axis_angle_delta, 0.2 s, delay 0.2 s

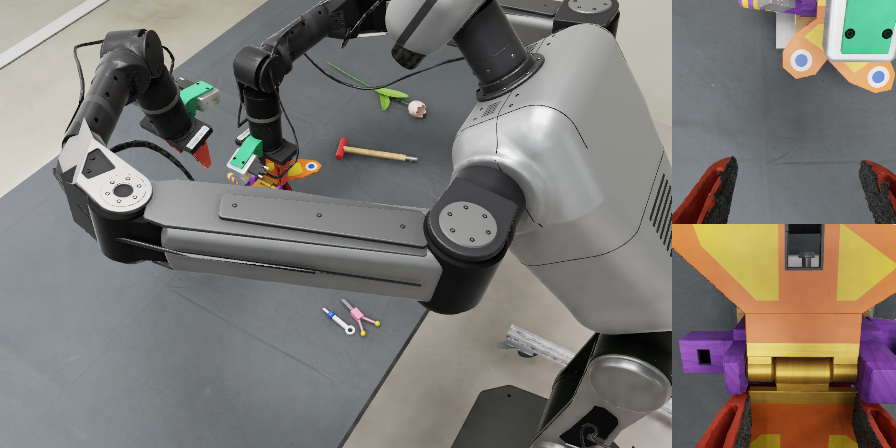R 436 -14 143, -2 3 -100, 100 -8 -2, 43. L 488 129 276, 0 -27 -96, -100 7 -3, 53. Camera -115 694 983, 34 -58 -74, -86 -50 0

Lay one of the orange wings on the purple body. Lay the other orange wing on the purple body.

right position: 0.0 0.1 -0.1; rotation: 0.99 0.13 -0.04 0.2; gripper: 5.4
left position: 0.0 0.0 0.0; gripper: 5.4
